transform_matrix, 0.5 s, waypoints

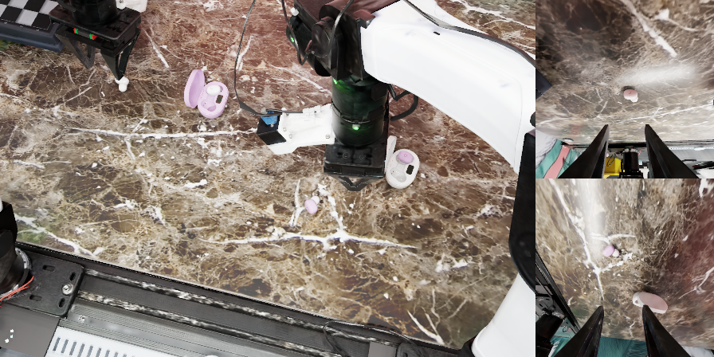R 219 -110 88, -8 -14 -99, 99 6 -9, 46. L 310 269 63, -24 5 -97, -17 -99 -1, 46. Camera -94 -70 700, 40 10 -91, 23 -97 0
right matrix: -0.070 0.994 -0.078 0.219 0.989 0.059 -0.137 -0.110 -0.131 -0.087 -0.988 0.088; gripper: 0.046
left matrix: 0.955 -0.168 -0.244 0.310 -0.160 -0.986 0.054 0.269 -0.249 -0.012 -0.968 0.063; gripper: 0.046

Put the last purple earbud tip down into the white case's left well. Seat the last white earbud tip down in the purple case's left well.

right matrix: -0.571 0.810 0.131 0.209 0.787 0.586 -0.192 -0.090 -0.233 -0.007 -0.973 0.081
left matrix: 0.953 -0.175 -0.245 0.309 -0.167 -0.984 0.053 0.269 -0.251 -0.009 -0.968 0.062
